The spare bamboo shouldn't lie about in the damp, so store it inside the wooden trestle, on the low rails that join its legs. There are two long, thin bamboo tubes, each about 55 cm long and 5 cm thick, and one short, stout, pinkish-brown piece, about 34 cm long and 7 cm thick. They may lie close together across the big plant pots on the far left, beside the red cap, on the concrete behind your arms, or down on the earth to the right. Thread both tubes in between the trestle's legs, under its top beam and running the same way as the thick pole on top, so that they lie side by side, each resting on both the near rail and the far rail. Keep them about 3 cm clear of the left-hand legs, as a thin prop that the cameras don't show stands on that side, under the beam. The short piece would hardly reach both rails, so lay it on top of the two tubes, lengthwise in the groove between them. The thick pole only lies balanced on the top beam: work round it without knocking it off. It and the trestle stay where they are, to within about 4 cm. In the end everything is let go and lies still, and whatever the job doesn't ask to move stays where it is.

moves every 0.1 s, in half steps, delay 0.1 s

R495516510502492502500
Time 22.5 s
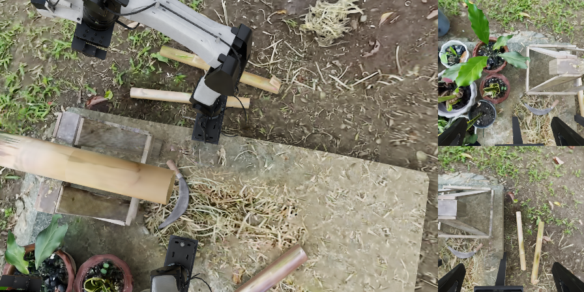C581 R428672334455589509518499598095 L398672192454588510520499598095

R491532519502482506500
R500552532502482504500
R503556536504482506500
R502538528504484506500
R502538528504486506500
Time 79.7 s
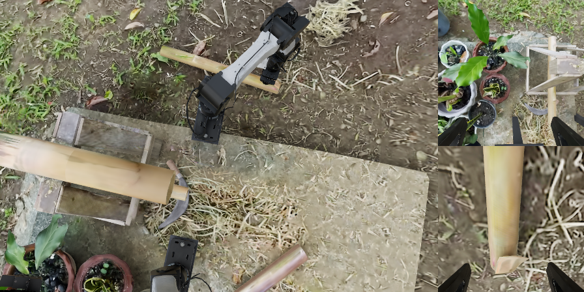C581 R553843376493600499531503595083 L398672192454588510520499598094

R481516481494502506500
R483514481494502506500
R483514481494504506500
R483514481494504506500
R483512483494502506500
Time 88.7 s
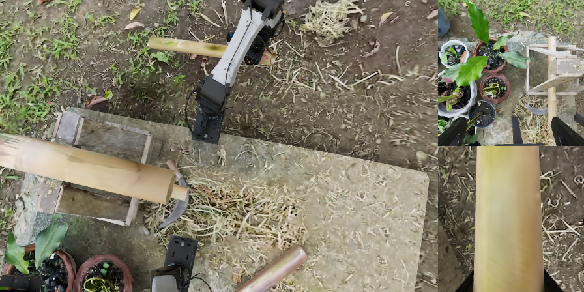C581 R529805378484599497536509593054 L398672192454588510520499598094

R397400480490494527490
R391390482490496527490
R389386476488496527490
R386386468486496529490
R387386460484496529490
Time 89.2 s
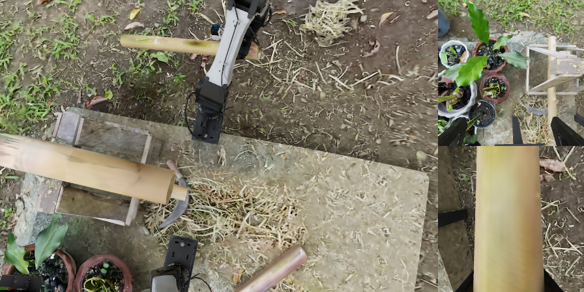C581 R511787376473596491528516595054 L398672192454588510520499598094

R387386456484496527490
R387386454484494527490
R387386452484494525490
R390386448482496525490
R392386444482496525490
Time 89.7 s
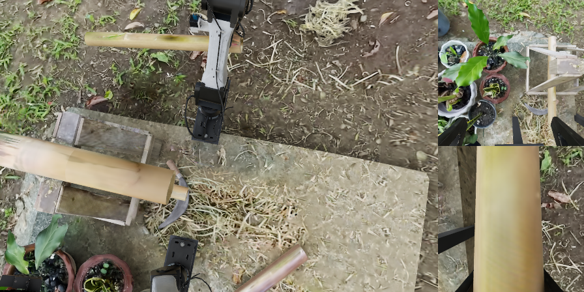C581 R492767372464592485518523596054 L398672192454588510520499598094

R394384440482498523490
R396384438482498523490
R399384434482498523490
R401386433482498523490
R405386429482498521490
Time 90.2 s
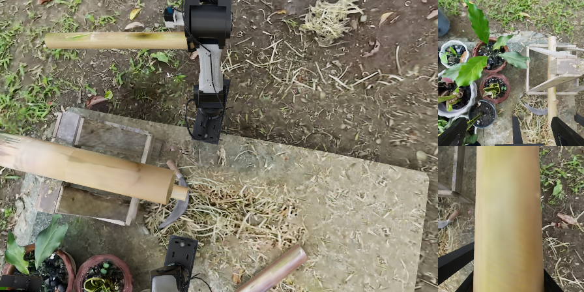C581 R475746364459588479509527596054 L398672192454588510520499598094

R409384429482498521490
R413382429484498521490
R417380434488500521490
R419378434490500521490
R423376432492500521490
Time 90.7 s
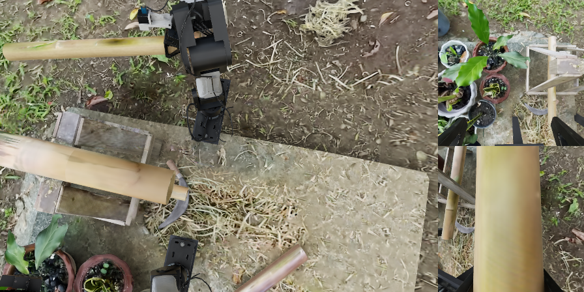C581 R460728350455584470501534594054 L398672192454588510520499598094

R427376428492500523490
R429378427492498523490
R435380427494498524490
R437382427496496524490
R445386432498496526490
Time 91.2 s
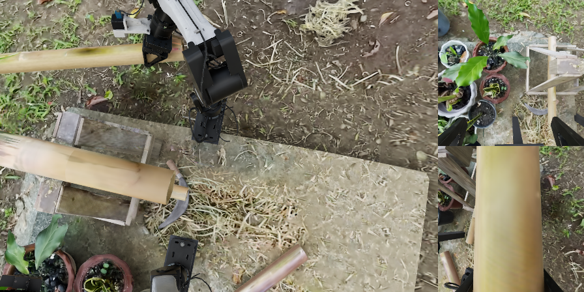C581 R449708335453581464493537593054 L398672192454588510520499598094

R448390438500496526490
R452394440500496526490
R452396442500496528490
R453392436500494530490
R453386432502492530490
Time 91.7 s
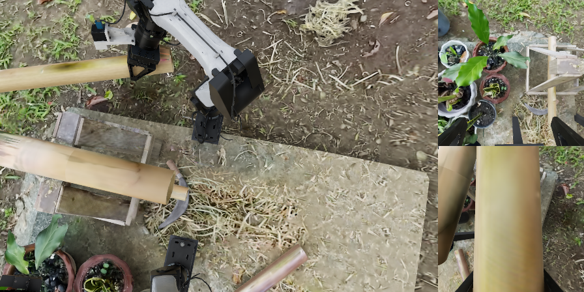C581 R445693319453578459487540591054 L398672192454588510520499598094

R453376428503488534490
R453370426505488538490
R455364427503488542490
R455362425503486546490
R459356425500486548490
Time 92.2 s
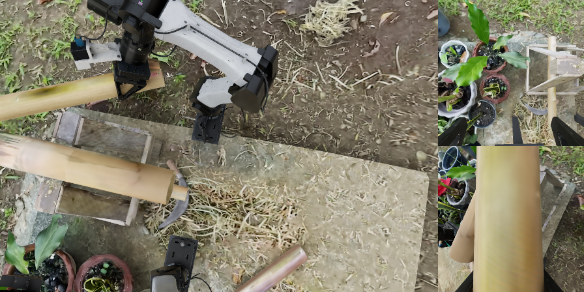C581 R443676301455575451474541587054 L398672192454588510520499598094

R460354423498486550490
R464350423496486554490
R462350423496486556490
R468352423496482558490
R470352420493478562490
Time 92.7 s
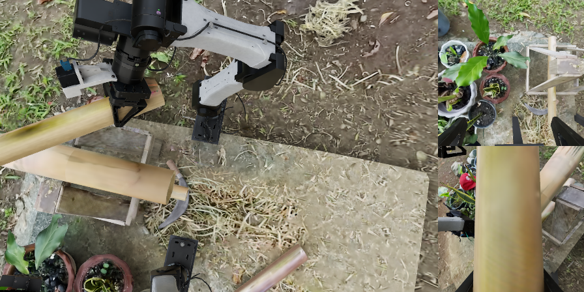C581 R447659283460568439457545578054 L398672192454588510520499598094

R476356422489478563490
R480360424485478565490
R463380451487492561490
R446398476488506559490
R432412495488514557490
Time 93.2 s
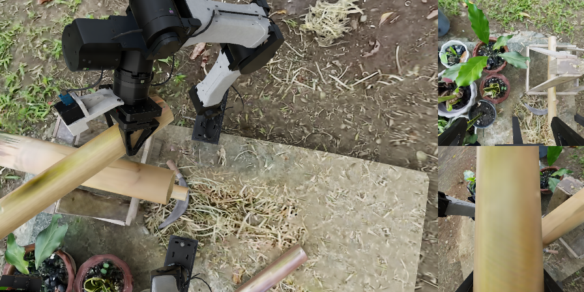C581 R456646266475563427436546562054 L398672192454588510520499598094

R428416501488518555490
R430416499488516557490
R432416497490514557490
R436416495488512557490
R442418492486508553490
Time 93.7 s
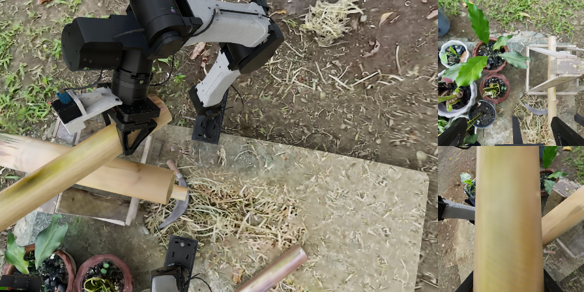C581 R454645267470564429437543565054 L398672192454588510520499598094

R447426490486506547490
R457436487487502539490
R461446485488500533490
R467456486490500527490
R473464488490498523490
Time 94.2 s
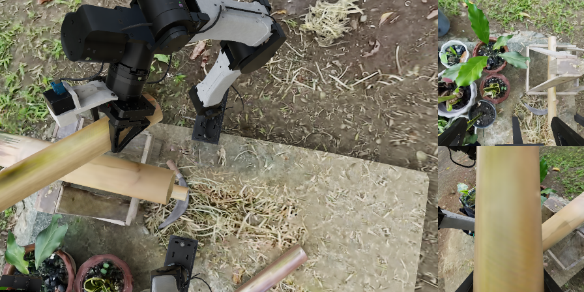C581 R450640267460558429434536566054 L398672192454588510520499598094

R477470490493498520490
R482476493493500514490
R488484493495498510490
R492490493
R496498496
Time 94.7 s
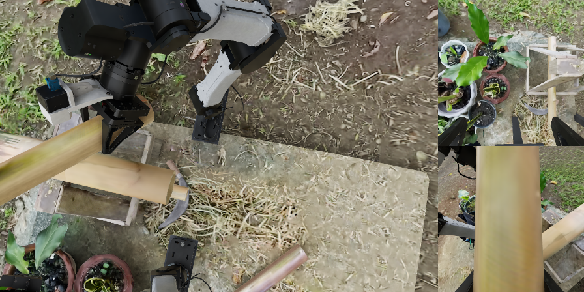C581 R448636266455552427431532565054 L398672192454588510520499598094

hold
R500504498
R502506498
R502506498
R500506500
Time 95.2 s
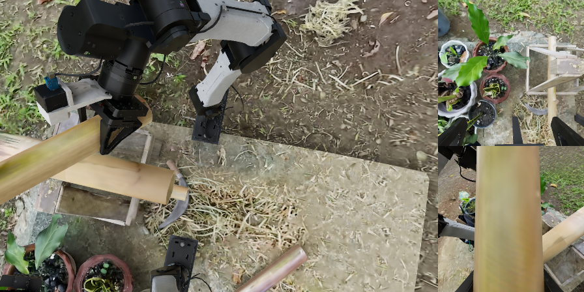C581 R447635266455551427430531564054 L398672192454588510520499598094

R500506500
R500506500
R503486484496502500490
R506466468492504501490
R522452451492498505490
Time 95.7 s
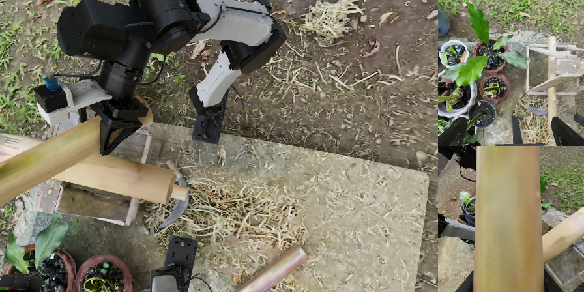C581 R447635265455551426430532564054 L398672192454588510520499598094

R530440446489494511490
R536440452491494513490
R541446459491494513490
R545460465495496510490
R551476468500496506490
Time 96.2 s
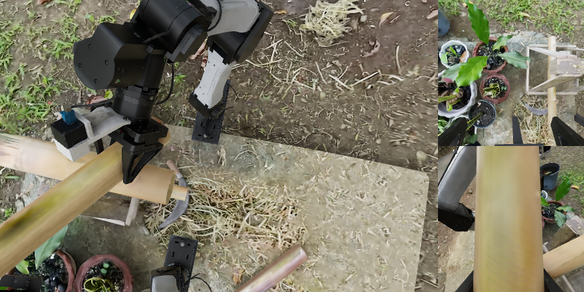C581 R460629252468548418420533551054 L398672192454588510520499598094

R525482484500506504490
R525492490502506504490
R533498494504506502490
R536500497506508502490
R550504498506500502490
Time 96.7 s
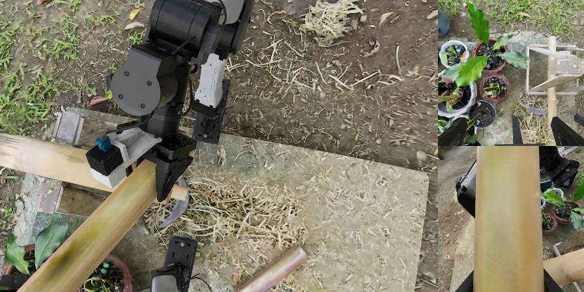C581 R473629245479550416414532540054 L398672192454588510520499598094

R550506502508500503490
R548508504508504503490
R548512506508504503490
R546516507508504503490
R543518509508506505490
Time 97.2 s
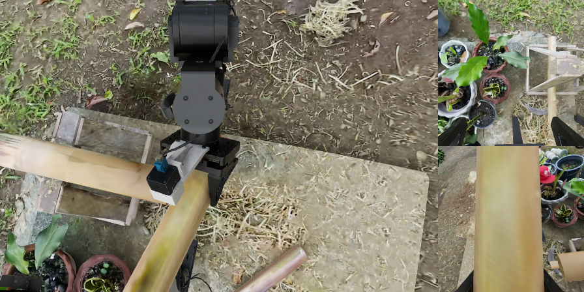C581 R493632243496555416409533526054 L398672192454588510520499598094

R512514507506514506490
R512522505508516507490
R516532503510516507490
R532538504512512507490
R516532501509512509490
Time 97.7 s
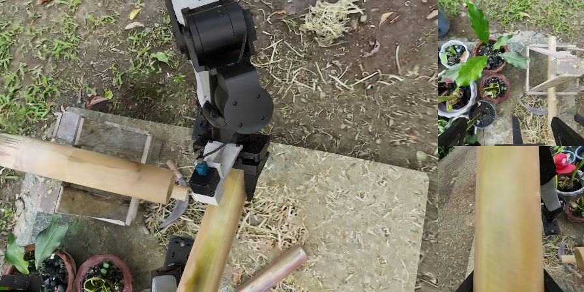C581 R507635244507558419408536518054 L398672192454588510520499598094

R512534501511514509490
R514538503511516511490
R520540505511516511490
R527552510513514511490
R523558508515518511490
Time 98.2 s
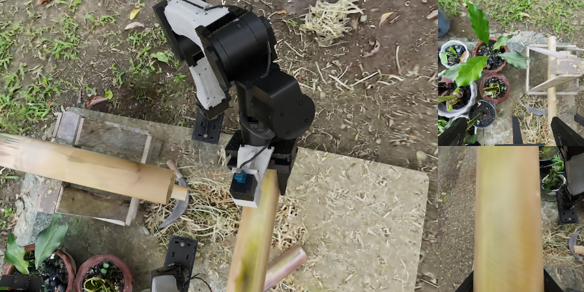C581 R521641247517564425409539512054 L398672192454588510520499598094

R514558507515522513490
R512556507513524511490
R509558509513524513490
R511560513513524513490
R496544504507524515490
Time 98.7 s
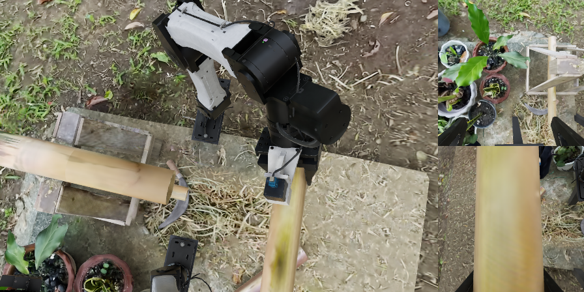C581 R535653252524574437410542514054 L398672192454588510520499598094

R496548506509524515490
R499550510511524515490
R511560517513522513490
R505554512511518517490
R503558516513520517490
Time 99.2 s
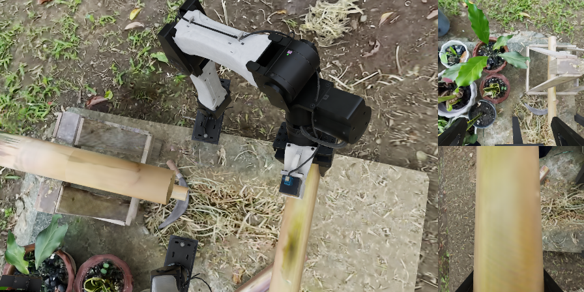C581 R545662257526580447413543522054 L398672192454588510520499598094

R501558518513522517490
R504566524515522517490
R491556515510520521490
R489558519512522523490
R490558523514524523490
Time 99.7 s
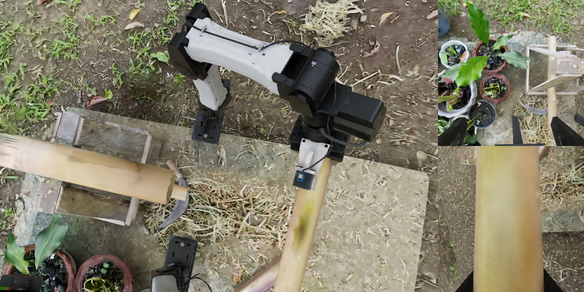C581 R554672264529587460415543531054 L398672192454588510520499598094

R494568534518524525490
R480558523512520527490
R478560526514522529490
R478560530516522529490
R478560532516522531490
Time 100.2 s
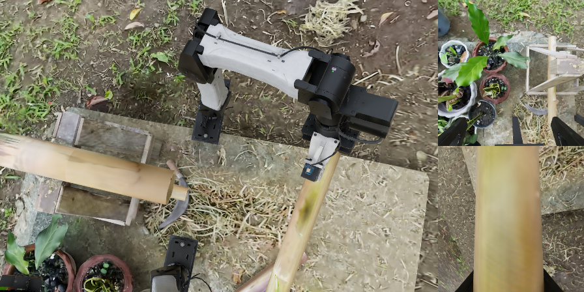C581 R563679272531591473419540543054 L398672192454588510520499598094

R481570541524522534490
R481574545527524536490
R468562530517522537490
R460562529517522539490
R456562529517522541490
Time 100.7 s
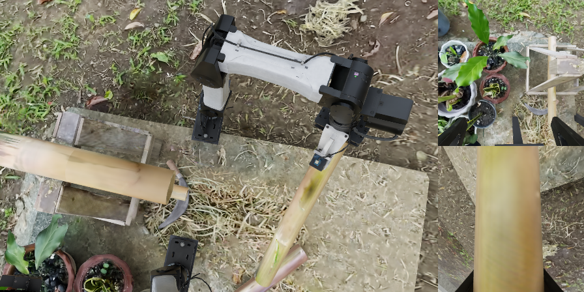C581 R572687281531595490423531555054 L398672192454588510520499598094

R450566526519524544490
R444572526521524548490
R434570519520524550490
R425566515518524551490
R415564506516524553490
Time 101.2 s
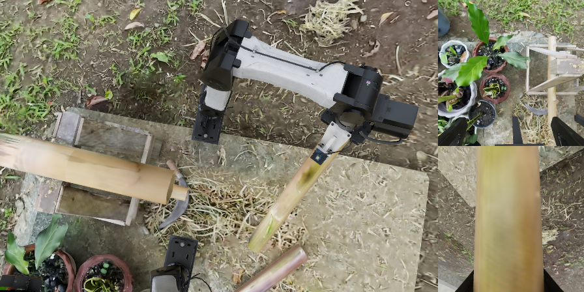C581 R576694286529596504427520566054 L398672192454588510520499598094

R406564501514524555490
R394566490514524559490
R385568483513526563490
R373570477511526565490
R366570474511526569490
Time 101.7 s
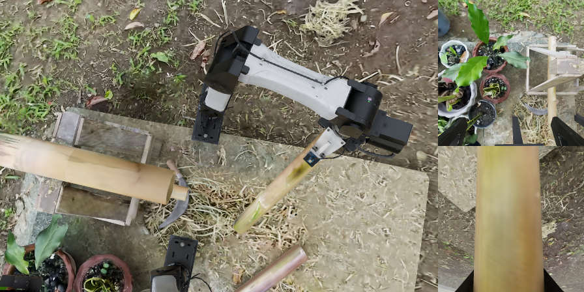C581 R575700284525596511434509574054 L398672192454588510520499598094

R354570469511528571490
R367556482509520567490
R359556484511520569490
R370544498509514567490
R358550494513518569490
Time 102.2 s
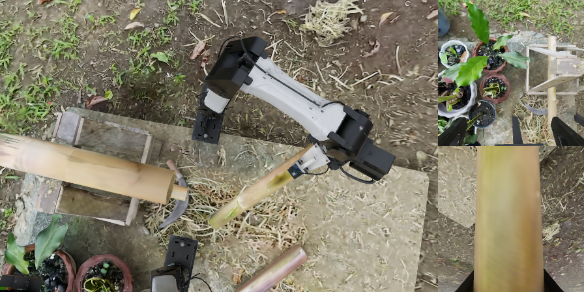C581 R568708275520597513444501583054 L398672192454588510520499598094

R346554489515524573490
R352546497515520571490
R347544505517520573490
R347542509521522574490
R356534519521518570490
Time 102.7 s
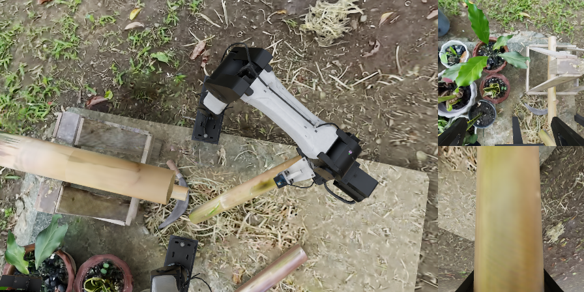C581 R561713268515598514454495589054 L398672192454588510520499598094

R350536519523520572490
R350534523525520572490
R359526532525516570490
R356528527525516570490
R355528533527516570490
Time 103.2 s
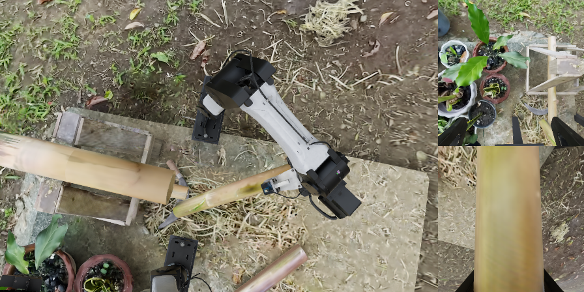C581 R555718261512598515464490593054 L398672192454588510520499598094

R361524540527514568490
R358524546529514568490
R362522554531512566490
R364520554533512567490
R369516559533512565490
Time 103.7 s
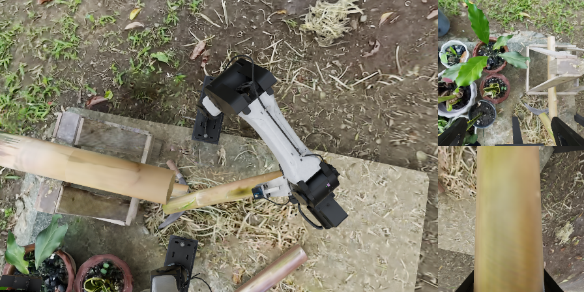C581 R549722256510598515471488595054 L398672192454588510520499598094

R373514565535510565490
R372510571535510565490
R372510573537510565490
R370512573539510565490
R374508577539510565490
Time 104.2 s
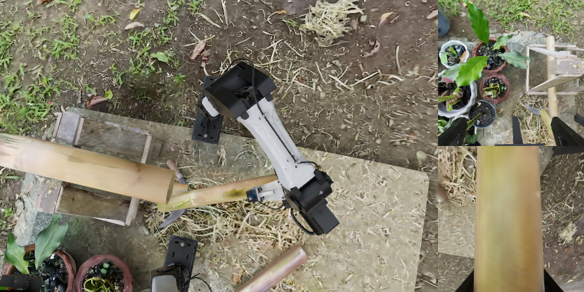C581 R546724254509598515475487596054 L398672192454588510520499598094

R376508579539508565490
R382504584539508563490
R384502584539506563490
R384502584539506563490
R385500586539506563490
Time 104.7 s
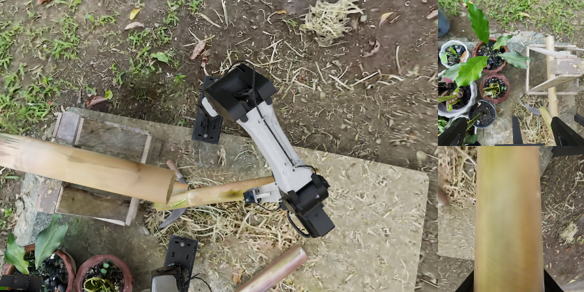C581 R545725253509598516477487596054 L398672192454588510520499598094

R385500586537506563490
R385500586537506563490
R388496584538506561490
R396488583536506555490
R406478579535502549490
R416474574533500543490
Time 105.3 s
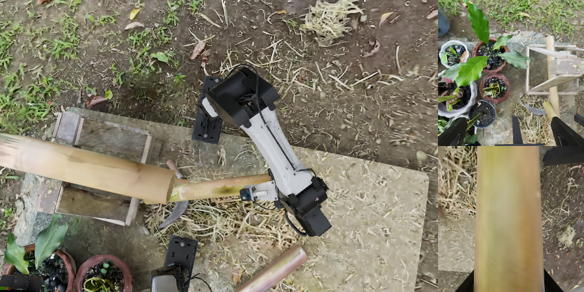C581 R541728255500598519482481596054 L398672192454588510520499598094

R427474569531498536490
R437474564528496530490
R448476558526496524490
R458478553525496520490
R464480548523496516490
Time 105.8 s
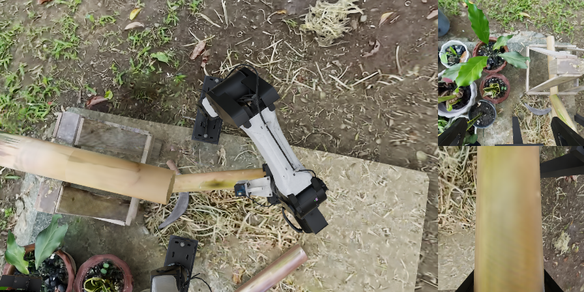C581 R535727258490597524485475596054 L398672192454588510520499598094

R471482542519496513490
R475484536517498511490
R482486529513498509490
R486488523512498507490
R491492515508500505490
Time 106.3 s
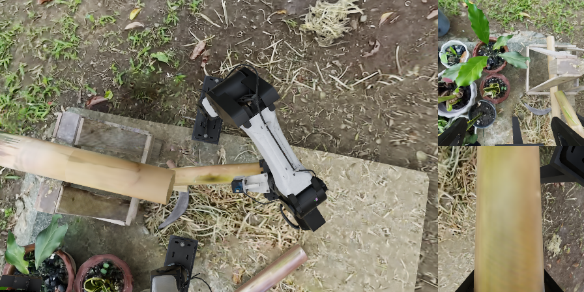C581 R532726262485594530486468594054 L398672192454588510520499598094

R495494510
R500496504
hold
hold
hold
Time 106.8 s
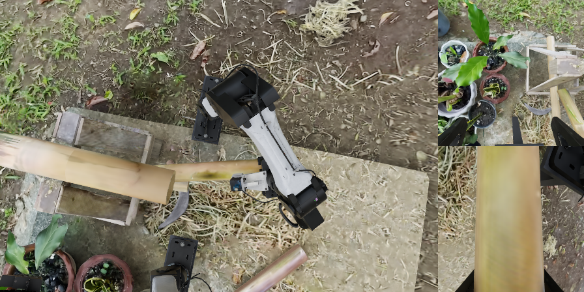C581 R530725264483593532486465593054 L398672192454588510520499598094

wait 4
R489508489496502504490
R476516478491502509490
R460526473491506513490
R446536470491508517490
R436550471493510520490
R432558473494510522490
R432566473494508522490
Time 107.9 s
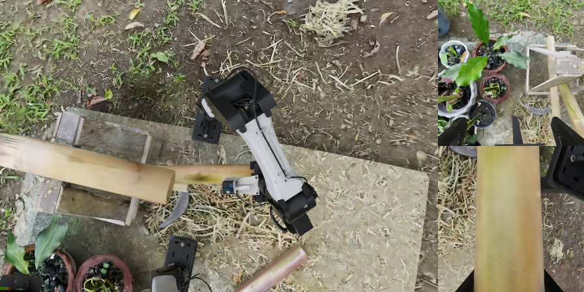C581 R523728260478593531493467594054 L398672192454588510520499598094

R432570471492508521490
R432570473489506519490
R434570473489506519490
R436570475486504521490
R436570475486502521490
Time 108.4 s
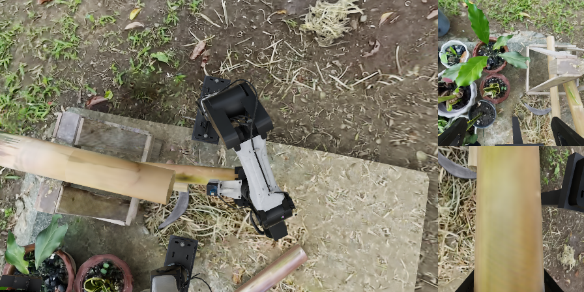C581 R512739257472590532504468595054 L398672192454588510520499598094

R437570479484500521490
R435568479484502521490
R437566481482500523490
R437564483482498523490
R439560485482496523490
